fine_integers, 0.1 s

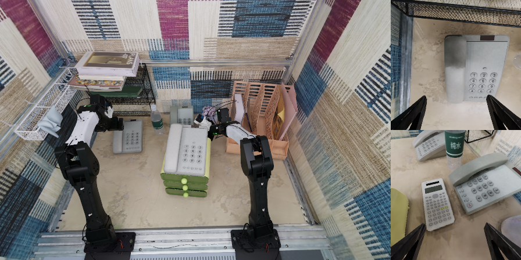R 509 -83 99, 31 76 -57, 93 -36 2, 94. L 514 382 144, 39 4 -92, 9 -100 -1, 94. Camera -133 -53 896, 64 -1 -77, -2 -100 -1
50861,-8267,9929,-19748,-13773,-10546,9380,51422,38220,14362,-30511,-1325,-6295,9380

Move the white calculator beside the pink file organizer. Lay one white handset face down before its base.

48855,-7990,7537,-18289,-14471,-9869,9380,50740,38329,13896,-30706,-1351,-5669,9380
